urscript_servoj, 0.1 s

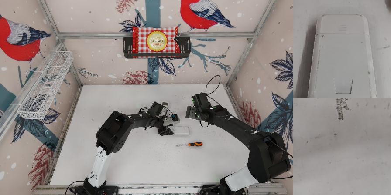R joints 20 89 63 -32 18 28, 381 -224 132, 57 -12 -81, -23 -97 -2, 85. L joints -38 124 78 -9 38 39, 332 -85 39, -2 -76 -64, -100 1 2, 55. Camera -126 70 885, 64 -1 -77, -1 -100 0
servoj([0.3531, 1.5595, 1.0988, -0.5564, 0.3216, 0.4895]) # right
rq_move(22) # right
servoj([-0.6606, 2.1693, 1.3700, -0.1528, 0.6697, 0.6786]) # left
rq_move(104) # left

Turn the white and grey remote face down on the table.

servoj([0.3580, 1.5766, 1.1076, -0.5882, 0.3270, 0.4920]) # right
rq_move(19) # right
servoj([-0.6581, 2.2032, 1.3482, -0.1122, 0.6775, 0.7005]) # left
rq_move(140) # left
